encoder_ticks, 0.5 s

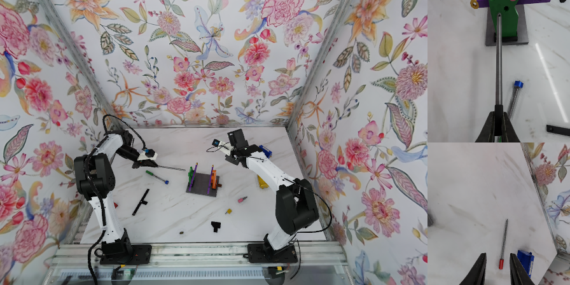R joints 22 94 73 -30 8 -46, 417 -156 172, 62 11 -77, 73 -44 52, 28. L joints 8 123 99 -78 43 115, 382 244 112, -6 -69 -72, -98 17 -8, 9. Camera -120 -61 901, 64 0 -77, -1 -100 0
2301,3123,2879,1707,2135,1520,28,2142,3448,3176,1158,2538,3352,9

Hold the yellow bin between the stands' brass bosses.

2231,3085,2803,1620,2206,1737,28,2144,3466,3176,1120,2530,3353,0
